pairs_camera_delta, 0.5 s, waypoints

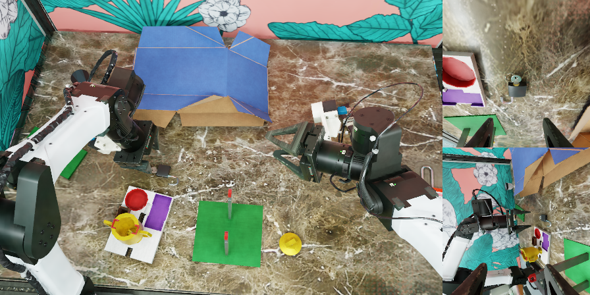R 103 -4 710, -84 -21 50, 33 53 78, 59. L -161 25 868, 27 45 85, 20 -89 40, 55. Camera 873, -2 -42 -91

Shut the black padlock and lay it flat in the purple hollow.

R: position x=-1 y=+0 z=-1 rotation rx=+0.4 ry=-0.1 rz=-0.3 grip=+1 | L: position x=+20 y=+43 z=+57 rotation rx=-1.2 ry=+0.9 rz=+1.6 grip=+1
